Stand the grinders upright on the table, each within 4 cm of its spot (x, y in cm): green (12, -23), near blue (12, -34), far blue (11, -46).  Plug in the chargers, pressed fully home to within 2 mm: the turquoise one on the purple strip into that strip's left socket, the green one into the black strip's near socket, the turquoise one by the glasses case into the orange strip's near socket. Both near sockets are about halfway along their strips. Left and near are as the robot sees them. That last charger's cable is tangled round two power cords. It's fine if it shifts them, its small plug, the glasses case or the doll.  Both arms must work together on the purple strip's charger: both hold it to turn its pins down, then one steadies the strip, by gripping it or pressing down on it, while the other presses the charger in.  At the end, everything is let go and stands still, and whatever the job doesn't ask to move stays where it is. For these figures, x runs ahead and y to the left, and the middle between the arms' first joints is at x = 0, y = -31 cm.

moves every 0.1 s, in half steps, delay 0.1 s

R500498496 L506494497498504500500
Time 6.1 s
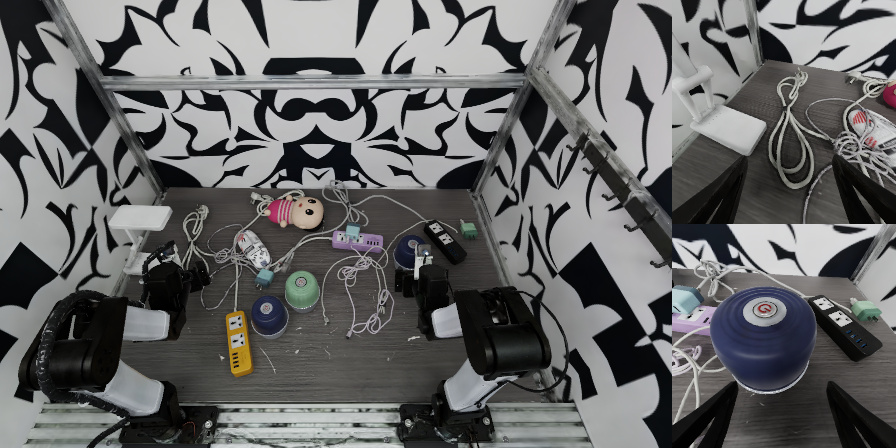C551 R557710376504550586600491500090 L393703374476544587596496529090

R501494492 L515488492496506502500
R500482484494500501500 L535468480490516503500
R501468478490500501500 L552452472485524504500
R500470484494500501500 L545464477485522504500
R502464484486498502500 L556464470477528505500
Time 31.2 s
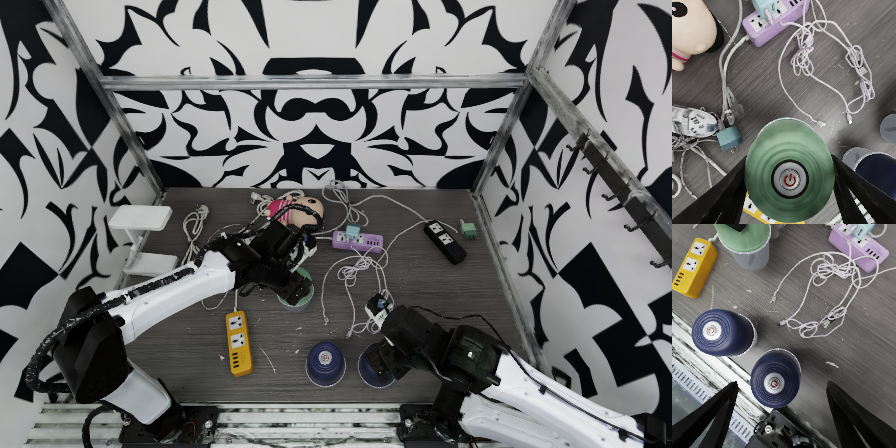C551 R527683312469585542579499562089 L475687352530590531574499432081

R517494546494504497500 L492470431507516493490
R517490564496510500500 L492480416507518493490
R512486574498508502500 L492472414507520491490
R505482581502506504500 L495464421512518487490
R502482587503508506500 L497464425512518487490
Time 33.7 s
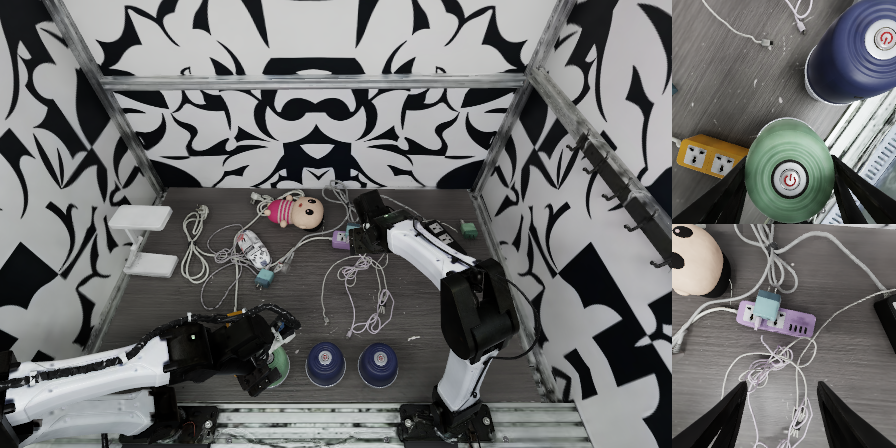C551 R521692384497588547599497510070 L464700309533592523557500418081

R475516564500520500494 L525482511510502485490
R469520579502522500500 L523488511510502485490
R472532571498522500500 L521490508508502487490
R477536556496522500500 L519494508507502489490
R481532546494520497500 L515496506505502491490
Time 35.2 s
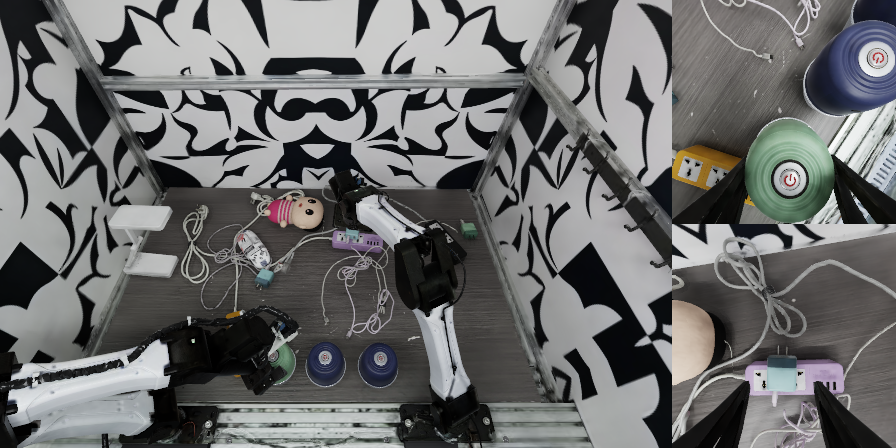C551 R512700410507587549599499487065 L467701311539588526558499418081

R496522500494504495500
R496520496494504495500
R496516496
R498516496
R498518496
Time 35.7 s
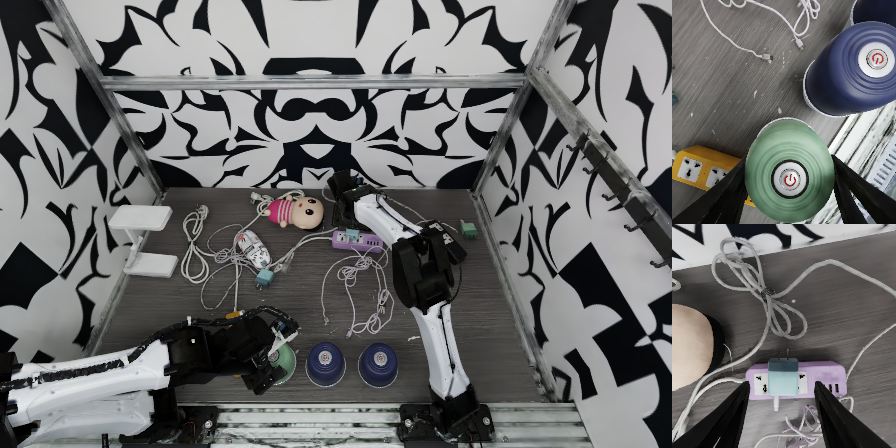C551 R511701411508587548599499485065 L467701311539588527558499418081

R498516496
R498510496
hold
hold
R500496502
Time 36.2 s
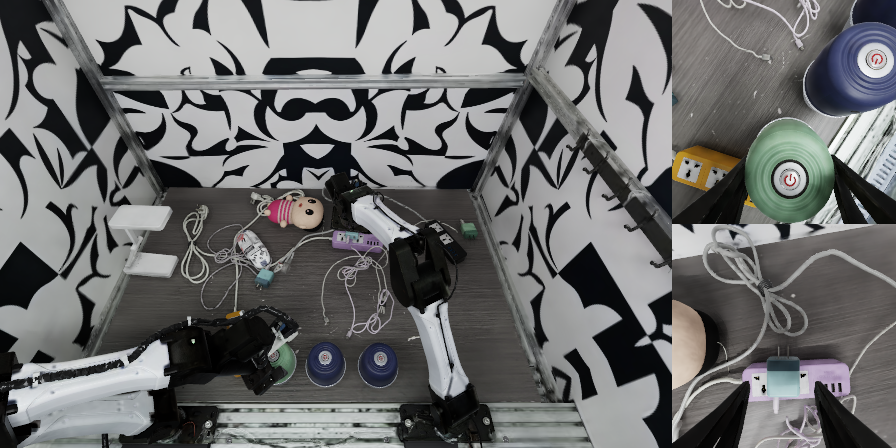C551 R511704410510588546599497485065 L467701311540588527557499418081

R500496502
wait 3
R502504502
R504506502
R505514507
R507522511
R507532513
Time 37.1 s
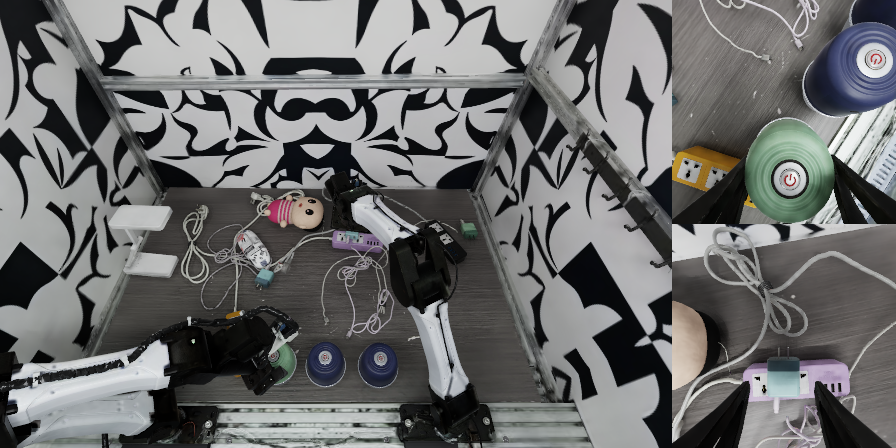C551 R511703410510588546599497484065 L467701311540588527557499418081

R506538515
R505534513
R505532511
R507528511
R507528511
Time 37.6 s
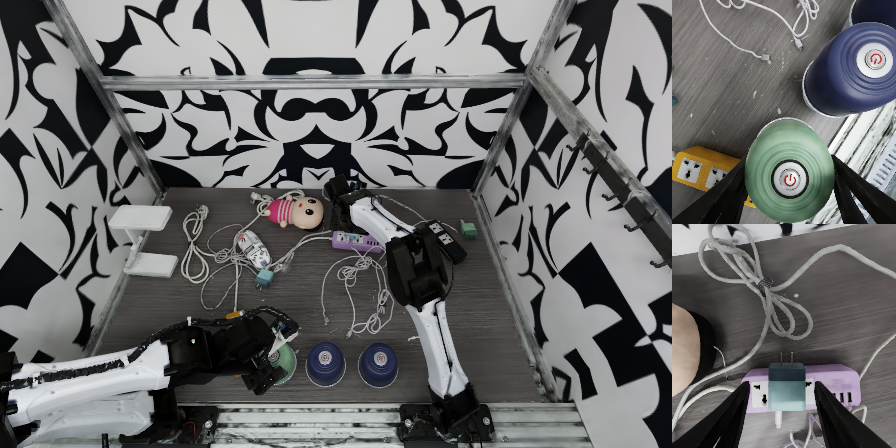C551 R510707412510588547599497484065 L467701311540588527557499418081

R507528509
R509528509
R509526509
R509524507
R509520505
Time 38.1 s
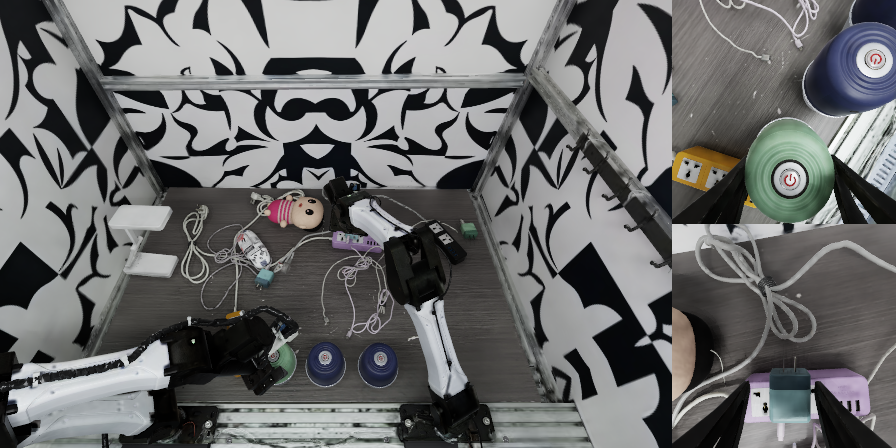C551 R510710413510588547599497484065 L467701311540588527557499418081

R510516503
R510514503
R510514503
R510516503
R510516501
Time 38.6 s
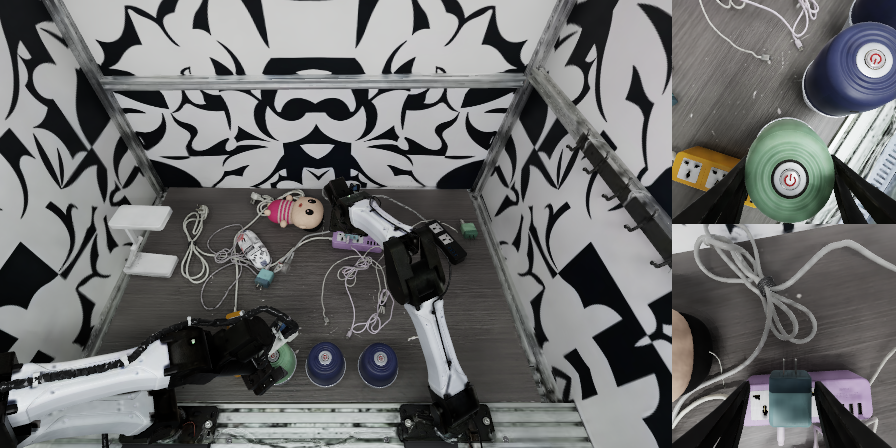C551 R510710413510588547599497484065 L467701311540588527557499418081

R506514499
R500508498
R496504500
R496500500
hold
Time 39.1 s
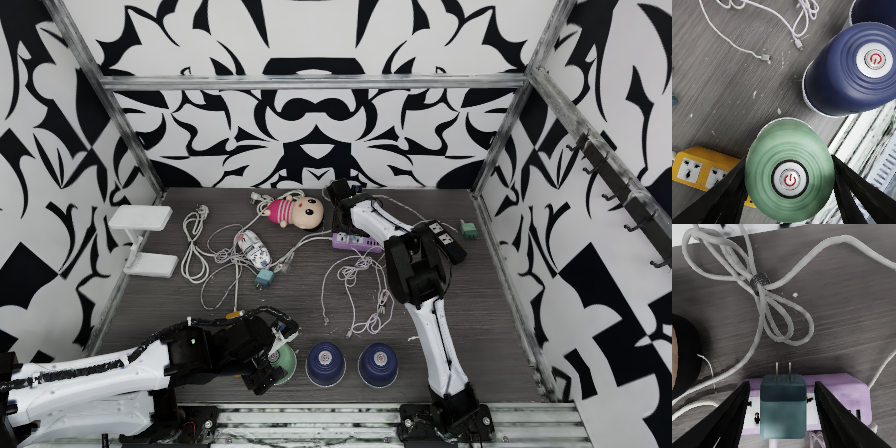C551 R512712413511588547599496485065 L467701311540588527557499418081

hold
R498500500500500502461 L500500500500500500514
R498500500500500502461 L500500500500500500509
R498498500500500500479 L500500500500500500508
R500498500500500500485
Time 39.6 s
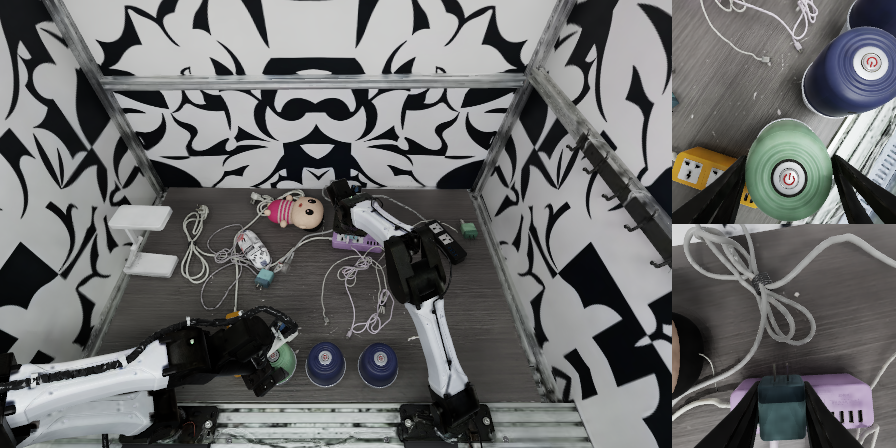C551 R511712413510588547599497485041 L467700311541587527557499418088

R500500500500500500485 L498506500
R500500500500500500485 L498506500
R500492496500500502490 L498498500
R501484494500500504490 L496490500
R504460486501498512490 L494468497
R506438479500496518490 L493450495
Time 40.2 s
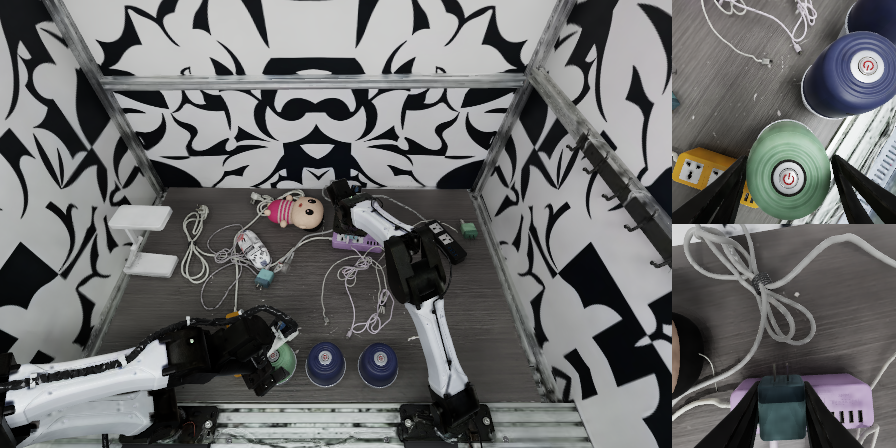C551 R511712413509588547599497485041 L468699311541587527557499418089

R507414471499496526490 L488434497502500504500
R503388470502494532490 L484428496
R493384471505494541490 L485440508507504509500
R486394468507492545490 L486456520515508510500
R476420467506492551490 L489478543529514513500
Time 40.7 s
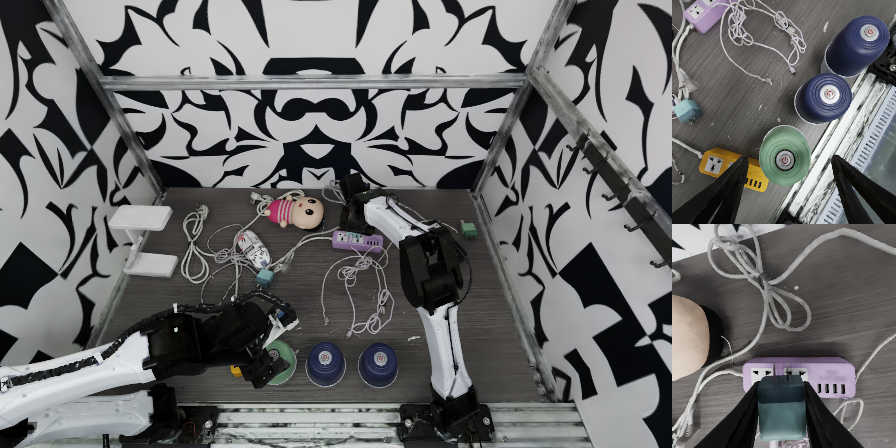C551 R513703408494590543598512487041 L470684312544585529555499416089

R467440470506490557490 L497490560539518515500
R463446474505492561490 L507492577547520511500
R460438481509492565490 L516492584551524508500
R455428485512492568490 L520496587553526508500
R453420485514492568490 L522498587555526508500
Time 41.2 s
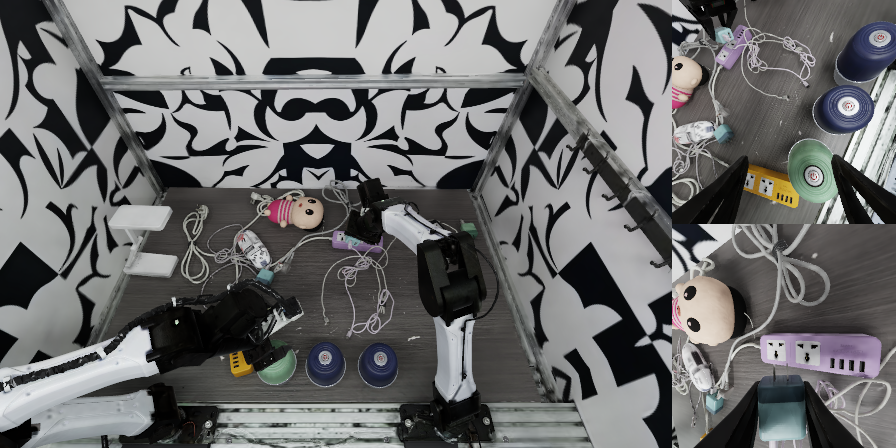C551 R511702399467586538591540489041 L472681322545579541544521412089

R451418484514490568490 L526496588556526506500
R451416484514490570490 L526490588556526504500
R453416485514490570490 L527490584558526503500
R456416483514490570490 L527488578558528503500
R458412483516490568490 L528492568558530503495
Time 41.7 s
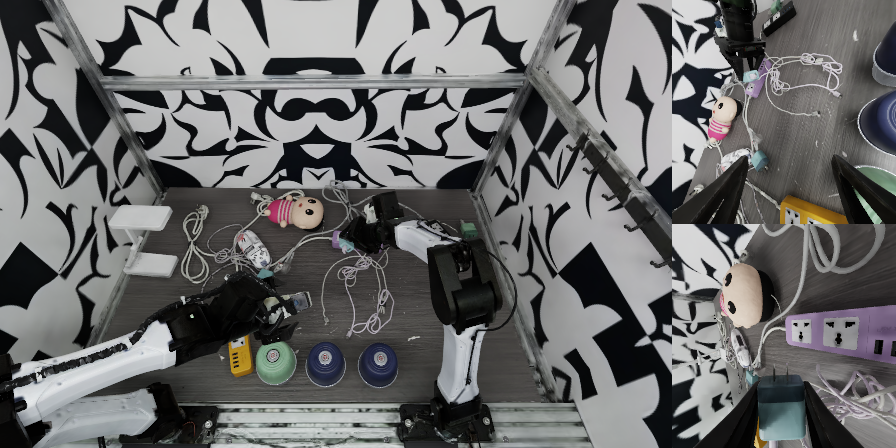C551 R506700393437569536571570489041 L475682337550566557528549418089

R458408481516488568490 L529492564556530500495
R458404481518488571490 L529490560557532498493
R460402481518488571490 L528488558559532499500
R462402480518488571490 L530486556559532497494
R464404480518488569490 L530482552559532497500
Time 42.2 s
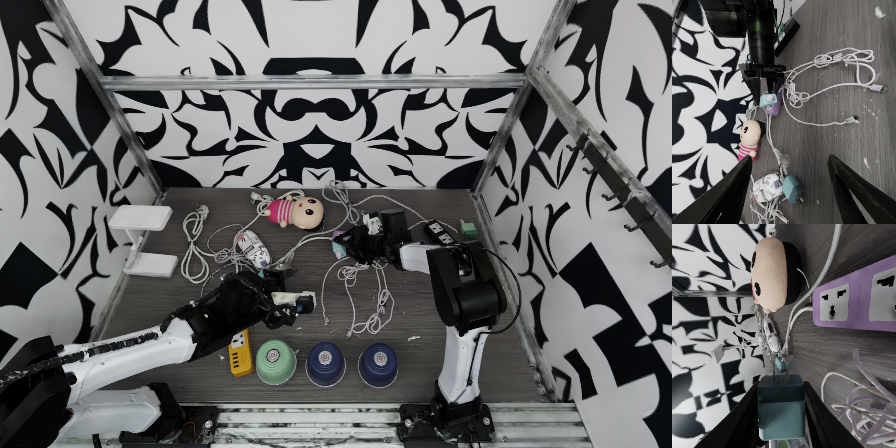C551 R500697387416543533541590489041 L479684349558550564512573433080

R470414480517488564490 L529480550561532497494
R474428479515488558490 L527478547561532495500
R480436482515488546490 L525478547561532495494
R483436486516490536490 L525478543561534495500
R489438491515492524490 L519472524547526495500
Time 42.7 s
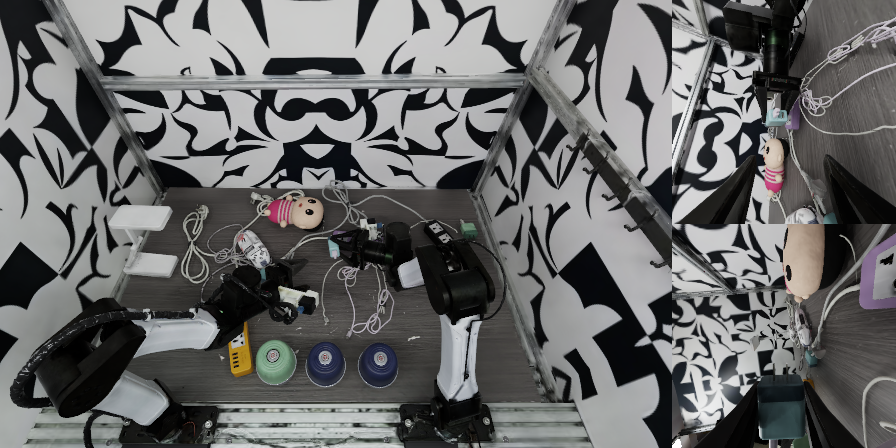C551 R497691385406513532511599491041 L483687360569531565501590456071

R491448489514494516490 L518466520545524493495
R493462489511496509490 L518460522545522493495
R493472491509496507490 L517474526541522495500
R493478491507496505490 L508480521531516495500
R493480491508496503490 L509478513527514495500
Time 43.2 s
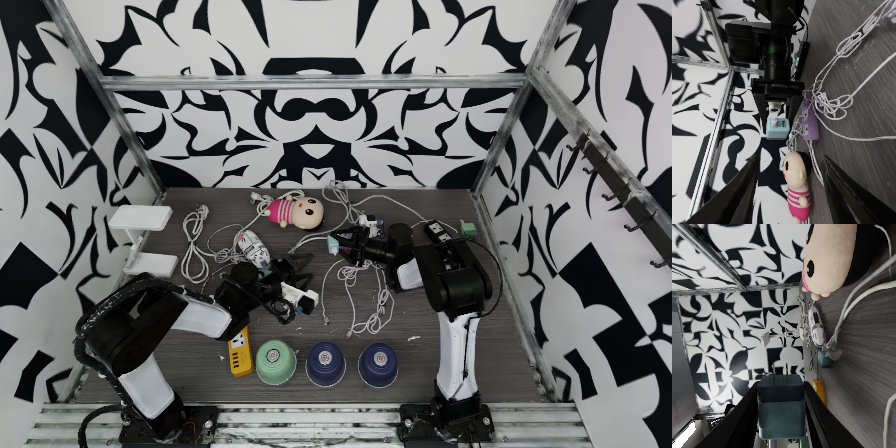C551 R496686384405505531504600495041 L486687365577517561496597477065

R495484493506498503490 L509478511525512497500
R495488493 L506488515523512497500
R498490496 L504496517520510498500
R500492500 L501498512516508498500
R500492502 L501496508514508500500
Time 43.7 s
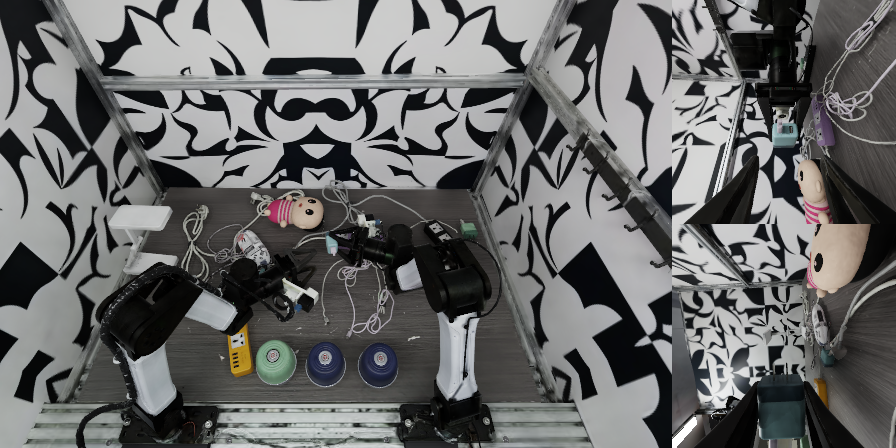C551 R496685383405503530502600497041 L488685368582509557496599491065

R502492502 L501494508514508500500
R502492502 L499496508510506499500
R500492502 L497502506504504498500
R500494502 L496506502
R500494502 L496504504
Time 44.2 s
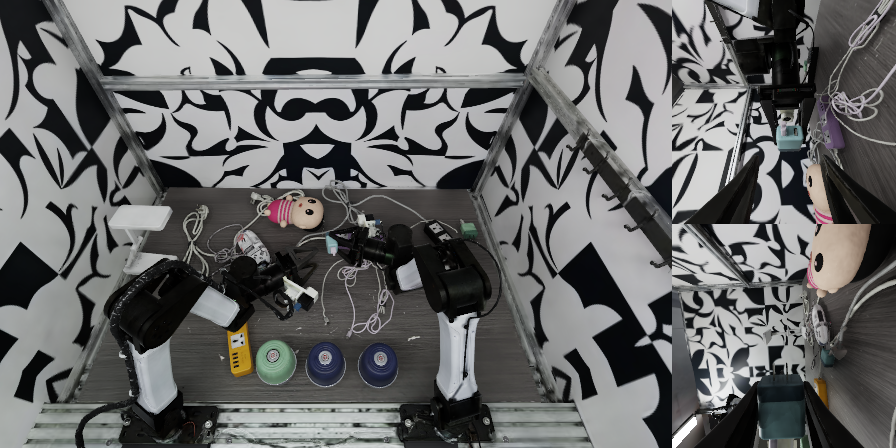C551 R496685383405503530502600497041 L489684368584505554496600498065

R502494502 L494506503
R500494502 L493506505
R500496502 L496506504
L498504502
hold
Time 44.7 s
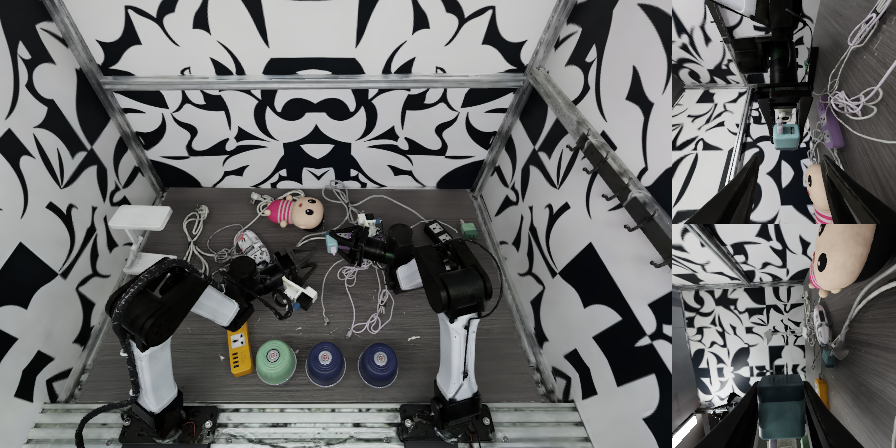C551 R496684383405503530502600498041 L488685369584505554496600498065

hold
hold
hold
hold
L505500507
L511500513500498500500
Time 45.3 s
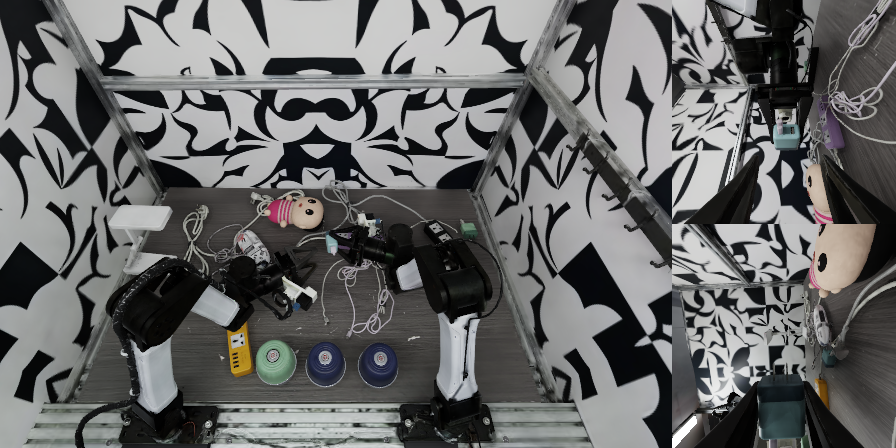C551 R496684383405503530502600498041 L488685369584504554496600498065

L521498527502498500500
L529500531502496502500
L523502527
L522508521498496504500
L524512515497498506500
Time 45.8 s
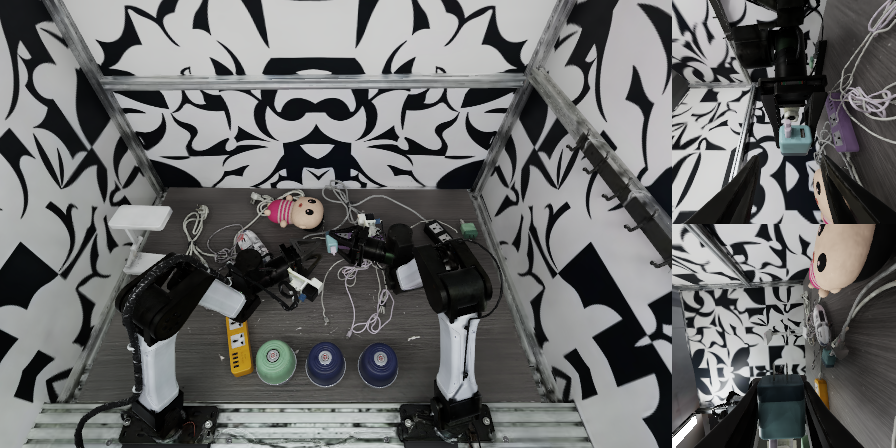C551 R496684383405503530502600497041 L491682375584501554498600501065

L524514515497498506500
L523514513497496506500
L519514510497496506500
L519514508497498506500
L519514508497498506500
